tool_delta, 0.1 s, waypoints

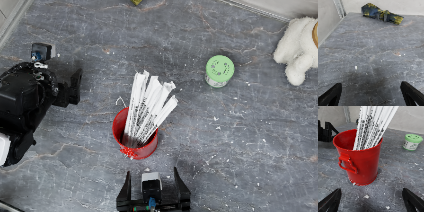R -16 681 87, -9 30 95, 100 -1 10, 94. L -239 700 342, 18 48 86, 98 3 -22, 94. Camera 755, 0 94 34, 100 0 0

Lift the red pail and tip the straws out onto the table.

R495487514503504500500
